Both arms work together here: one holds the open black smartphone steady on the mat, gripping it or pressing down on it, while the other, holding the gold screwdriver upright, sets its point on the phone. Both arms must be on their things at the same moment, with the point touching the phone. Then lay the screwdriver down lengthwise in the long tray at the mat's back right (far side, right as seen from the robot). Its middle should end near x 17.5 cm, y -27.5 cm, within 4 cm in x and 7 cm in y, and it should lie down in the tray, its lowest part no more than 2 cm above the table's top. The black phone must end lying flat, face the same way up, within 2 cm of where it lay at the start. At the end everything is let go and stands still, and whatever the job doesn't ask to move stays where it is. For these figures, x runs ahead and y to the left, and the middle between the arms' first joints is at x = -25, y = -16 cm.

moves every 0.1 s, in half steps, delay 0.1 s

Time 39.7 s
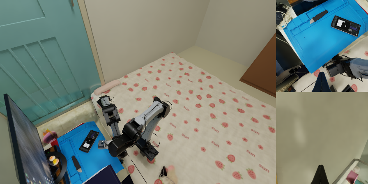C548 R440800337445577467436436458000 L461700320440580501498498600000

R470488490486504520500
R468492496486504520500
R465492495486504523500
R465494498487504521500
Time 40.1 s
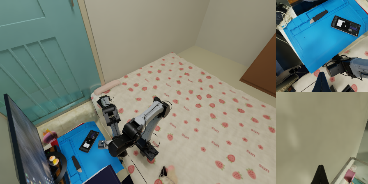C548 R437799336441572464438431462000 L461700320440580501498498600000

R465492495484506521500
R465490495483506520500
R462488495480508520500
R466488497483508517500
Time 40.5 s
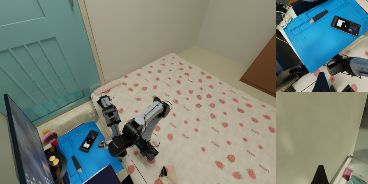C548 R435799336437567461442426467000 L461700320440580501498498600000

R466488494479512515500
R466486494476514513500
R468488496476514513500
R465488498473516513500
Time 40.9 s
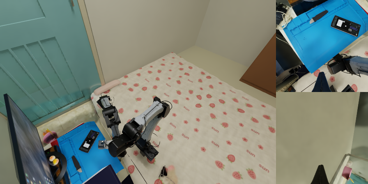C548 R432798335433562458443422474000 L461700320440580501498498600000

R466486497469518511500
R470486498476516510500
R469484497473516510500
R469484497469518508500
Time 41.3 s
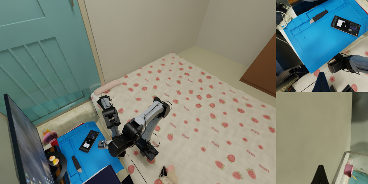C548 R430798335430557456443419485000 L461700320440580501498498600000

R466484497465520507500
R466484500465520507500
R472484497470516507500
R477484497479512507500
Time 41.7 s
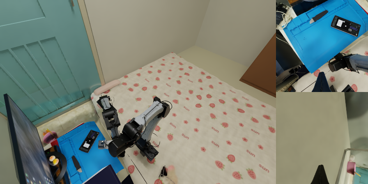C548 R427797335428552454443418498000 L461700320440580501498498600000

R483486497486510508500
R483488500489508508500
R483488500491506508500
R483490500493506510500
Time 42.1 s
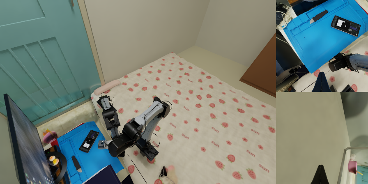C548 R426797334427550453442419504000 L461700320440580501498498600000

R484490501494506508500
R483490503494506508500
R484490501494506508500
R484490501494506508500
R484490501494506508500
R484490501494506508500
R484490501494506508500
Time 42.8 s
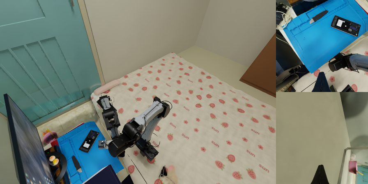C548 R426796334427549453442418504000 L461700320440580501498498600000

R486492503496506507500
R490494501497504506500
R494496500
hold
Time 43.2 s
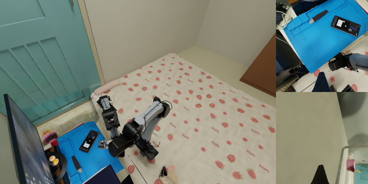C548 R425795335424547454445417507000 L461700320440580501498498600000

hold
hold
R499502499493504496500 L506502500
R499506499486508489500 L511502497499502499500
R500508500479510484500 L516504496500504497500
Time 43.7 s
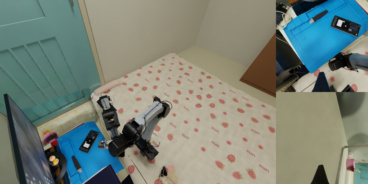C548 R424795335424546454445417509000 L461700320440580501498498600000

R501506499483508486500 L514504497
R503508500483508483500 L514502500500506500500
R503510500482510481500 L513502502500508500500
R504514501480512477500 L514504500501508499500
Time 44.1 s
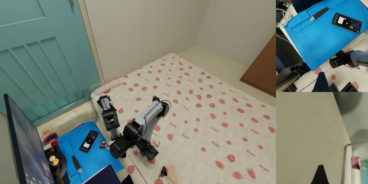C548 R424796334424546454441421519000 L463700318441581500499499600000

R504514501485508481500 L511502503503508500500
R507516501486508480500 L511502503503508500500
R507518501483508477500 L513502502501508501500
R508520503483510474500 L514502500500508500500
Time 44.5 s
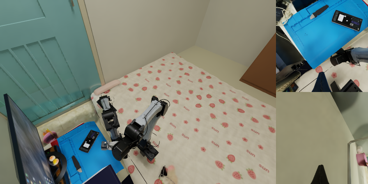C548 R424796334424546454438428529000 L465701318442581501501499600000

R507518501487508479500 L510502501501506501500
R508518500486508477500 L510504504503508500500
R511518500485508476500 L511504503503508500500
R511520500485510473500 L514506503503508500500
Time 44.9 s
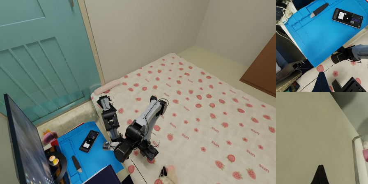C548 R424797335426548454434436539000 L467701317442581501502501600000

R511518500489506477500 L510504504503506500500
R511518500487508476500 L511504506503508500500
R511520500486508474500 L511506506503508500500
R513522499486510472500 L514508503503508500500
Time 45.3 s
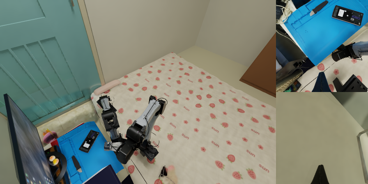C548 R424798334428551454431445547000 L469702317443582501504501600000

R511520500490506476500 L510506504503506500500
R513518502490508476500 L511508506506506500500
R513518502489510474500 L513508507506508500500
R513520502486512472500 L516510504506508500500
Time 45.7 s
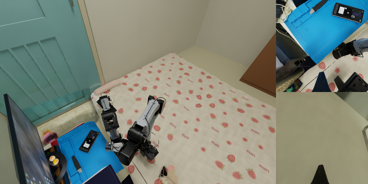C548 R425800334430554454429455554000 L471702316444583501506502600000

R511518503492508477500 L510510507506508500500
R511516503490510479500 L510510510506508500500
R513516504489512477500 L511510509506508500500
R513518504487514476500 L516512507506506500500
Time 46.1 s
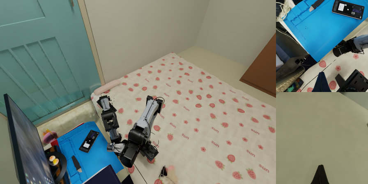C548 R426801334432557454429466562000 L473703315444583502508503600000

R513516504493510479500 L511510509506506500500
R511516503493510479500 L511512511506506500500
R513516502490512479500 L511512511506508500500
R513514502487516476500 L514514509507506499500
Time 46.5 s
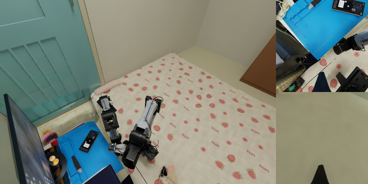C548 R426802335433559455432475569000 L476704315445584502510503599000

R511512500492512480500 L510510510508506500500
R511512500490512479500 L510512510508506500500
R511510500489512480500 L511512511507506501500
R513510499486516477500 L513514510506506500500
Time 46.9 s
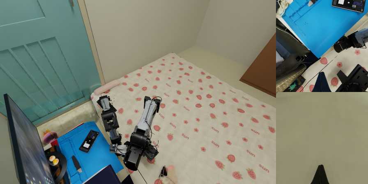C548 R426803335434561455436485575000 L477706314447584503511504599000

R510508499490512482500 L508512511507506501500
R511506497487512482500 L508512511507506501500
R510506496485512481500 L511512511507506501500
R511504494483514480500 L514514511508506500500
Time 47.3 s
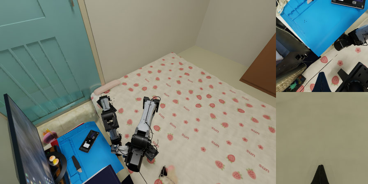C548 R426803335435562456441496581000 L479707313447585504513504599000

R511504494487510484500 L510510513507506501500
R511504494486510483500 L510512513507506501500
R511502492483510483500 L510514513508506500500
R513502490479512481500 L513516513508506500500
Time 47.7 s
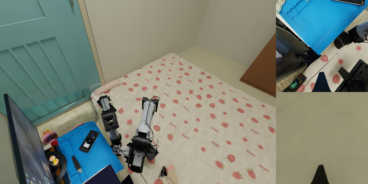C548 R426803335435562455447506584000 L481708313448585504515504599000

R511502492483508483500 L510512513508506500500
R513502493483508483500 L510512513507506499500
R511502494483508483500 L513514513507506499500
R511502494479510481500 L515516513507506499500
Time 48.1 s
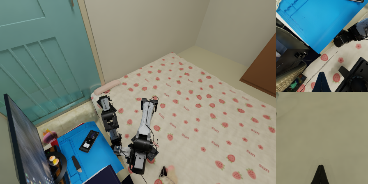C548 R427802333436561453453518586000 L482710312449586506517504598000

R510504496485506484500 L513514513507504499500
R511502494485506484500 L513514513507506499500
R510500493482506484500 L514516514509506497500
R510500493479508484500 L518518513509504497500
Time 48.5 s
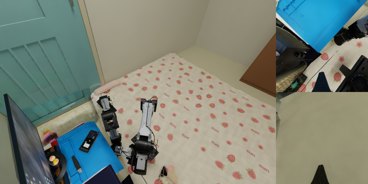C548 R427801332438560450459529586000 L484711312449586506519505598000

R510500496485504487500 L514516514509504497500
R510500493483504486500 L514516514507504496500
R509496492480506486500 L515516516507506496500
R510494487476506484500 L518518516507504496500
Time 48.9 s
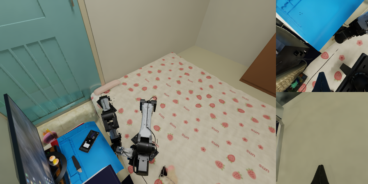C548 R428801331439558447465540584000 L485713312449586507521505598000

R509496492483504489500 L515516513509504497500
R510498493482504487500 L514516514509504497500
R511496492480504486500 L514518514509506497500
R511496492478506483500 L517520514507506496500
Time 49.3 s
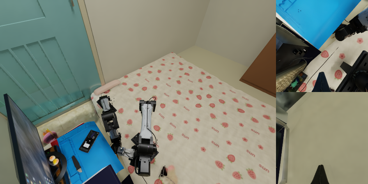C548 R428800329440556443471551581000 L487714312450586507522504597000

R510498493485504487500 L514516514507504496500
R513500490485504484500 L514516514507504496500
R516502490483504483500 L515516513507504496500
R517504489482504479500 L515520513507504496500
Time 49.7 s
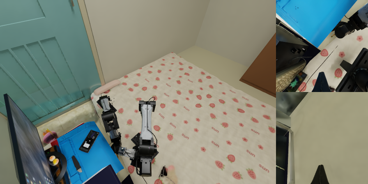C548 R429799328441554440478560577000 L489716312452587508524504597000

R516504490486502483500 L513516513507504499500
R520504486486500480500 L511516511506504497500
R523506483486500477500 L513516510506504497500
R526508480483500474500 L514518511506506497500
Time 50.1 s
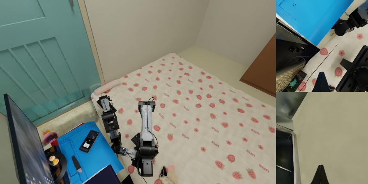C548 R429799327442553438486568572000 L490718312453588509526504597000

R523508483487500479500 L514516511507504499500
R524506479487498479500 L513516513507504499500
R526506478487498479500 L513518513506504497500
R527506476486498477500 L513520513506506497500
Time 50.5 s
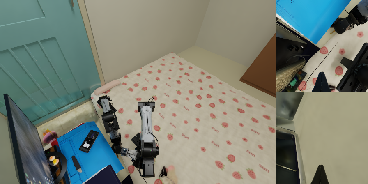C548 R430800326445554436494574567000 L492719312453588509527504596000

R524506479490496482500 L513516513506504497500
R524506482490496482500 L513516513507504499500
R526506478490496482500 L513516513509504497500
R527506476492496480500 L514520514509504497500
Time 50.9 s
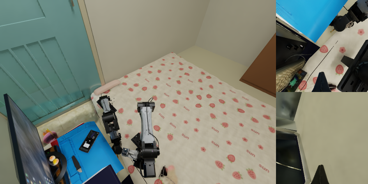C548 R432800324448554434500578563000 L493721312454588510529504596000

R524506479492494483500 L511516514506504497500
R526506480494492483500 L511516514506504497500
R526508480494492483500 L511516514506504497500
R527510479494492483500 L513518513507504499500
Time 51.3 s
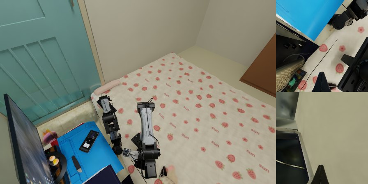C548 R434801322451554432506580559000 L495723312455589510530504595000

R524506479494492486500 L511516514507504499500
R524506482496492484500 L511516514507504499500
R524506482496492484500 L510518516507504499500
R526508478496492484500 L511520517509504497500
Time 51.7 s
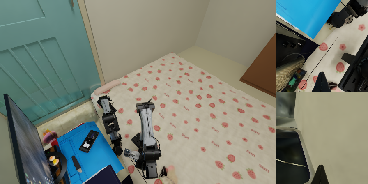C548 R436802321454555430510581557000 L496725311456589510532505595000

R524506479496492487500 L510516516509504497500
R521506485499492490500 L507510516507502499500
R517504489499492493500 L506506514507502499500
R514502492500492494500 L504506516508500500500
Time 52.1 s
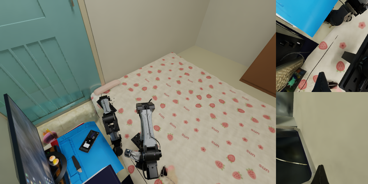C548 R437802319457555429513582556000 L497727311457590511533504594000

R514502492500492494500 L503506517508500500500
R514502492500492494500 L503506517508500500500
R514502492500492494500 L501504518508500500500
R514502492501492496500 L501504518508500500500
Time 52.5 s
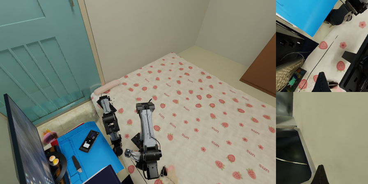C548 R437803319457556429514582556000 L497727311457590511533505594000

R513502493501494496500 L501504518508500500500
R513502493500494497500 L501504518508500500500
R513502493500494497500 L501504518508500500500
R513502493500494497500 L503504517508500500500
R513500493500492497500 L501502516508500500500
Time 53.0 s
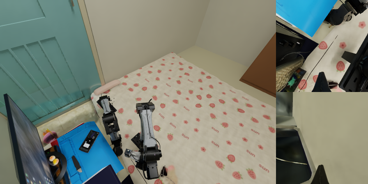C548 R437803319458556429514582556000 L497727312457590511533504594000

R511500492500492497500 L501500513508500500500
R511500492500492497500 L501500513508500500500
R513502493503492497500 L501500513507500501500
R513502493503492497500 L500500511506500500500
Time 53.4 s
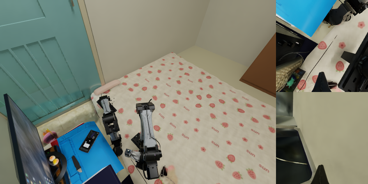C548 R437803319458555428514582555000 L498727312458590512533503594000

R513502493503492497500 L500500511506500500500
R513502493503492497500 L498500513506500500500
R513502493503492497500 L498500513506500500500
R513502493503492497500 L498500513506500500500
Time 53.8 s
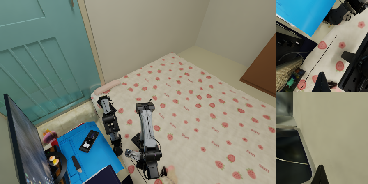C548 R437803319458556428514582555000 L498728312458590512533503594000

R511502494501494499500 L498498513506500500500
R509500494 L498498513506500500500
R506498497 L499498510
L499500510
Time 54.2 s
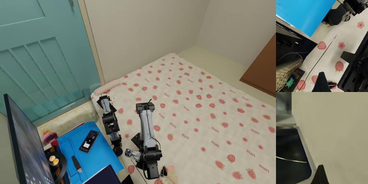C548 R438803318460556428514582556000 L498728312458590512533503594000

L500500508
L500500508
L499498507
L499498507
R506500494499496501500 L499498507
R509500489497492503500 L500498508
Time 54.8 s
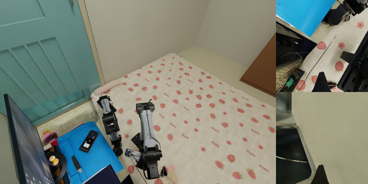C548 R439803318460556428514582556000 L498728312458590512533503594000

R510500485497492503500 L499498507
R511500483494490503500 L499498507
R511500483494490503500 L500500506
R510500485494490503500 L500500506
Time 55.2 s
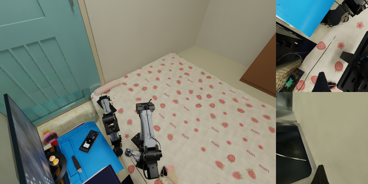C548 R440803316462555426510582556000 L498728313458590513533502594000

R511500483493490501500 L500500506
R511500480493488501500 L500500506
R510500482494490500500 L500500506
R511500483494488500500 L500500506
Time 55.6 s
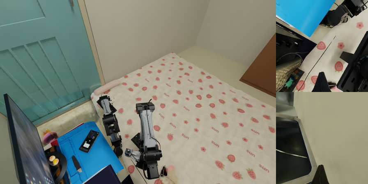C548 R442804314466554423506583556000 L498728313458590513533502594000

R513498482494488500500 L500500506
R511500483494488500500 L500500506
R511500483496488501500 L499500504
R513502485497488500500 L499500504
